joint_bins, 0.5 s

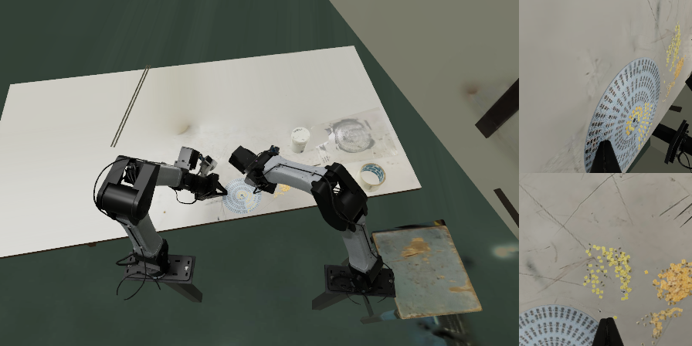R joints 53 122 88 -48 21 72, 307 1 42, 37 -9 -92, -35 -94 -4, 2. L joints -12 100 37 -8 43 -25, 269 139 14, 11 -71 -70, 6 -70 72, 0. Camera -182 4 1000, 48 1 -88, 6 -100 2

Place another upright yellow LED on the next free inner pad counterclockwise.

150 138 139 97 129 160 0 128 128 128 128 128 128 0
